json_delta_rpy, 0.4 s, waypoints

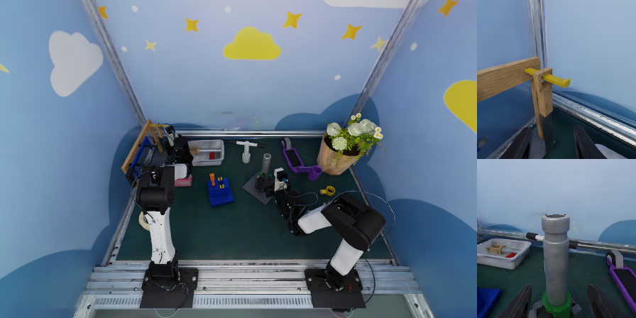R 366 -88 180, 96 29 7, 29 -96 0, 54. L 573 396 198, 78 63 -2, 63 -78 2, 44. Camera -142 54 870, 65 0 -76, 0 -100 0

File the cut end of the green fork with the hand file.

{"right": {"position": {"x": -1.0, "y": 0.1, "z": 0.0}, "rotation": {"roll": 0.0, "pitch": 0.1, "yaw": 0.2}, "grip": 0.58}, "left": {"position": {"x": 14.6, "y": 21.5, "z": -20.5}, "rotation": {"roll": -0.4, "pitch": 2.1, "yaw": 2.8}, "grip": 0.48}}
